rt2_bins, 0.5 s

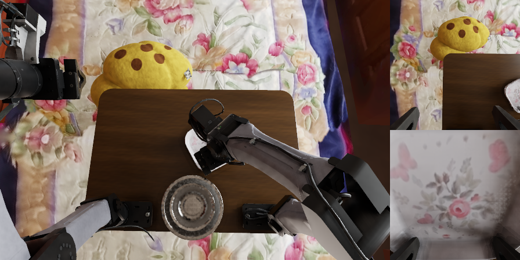R 169 -64 480, -2 -2 -100, 48 -88 1, 92. L 271 280 773, 48 0 -88, 1 -100 0, 92. Camera 52 1 1187, 27 1 -96, 2 -100 -1

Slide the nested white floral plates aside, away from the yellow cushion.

0 104 84 128 128 128 128 0 128 128 128 128 128 128 0
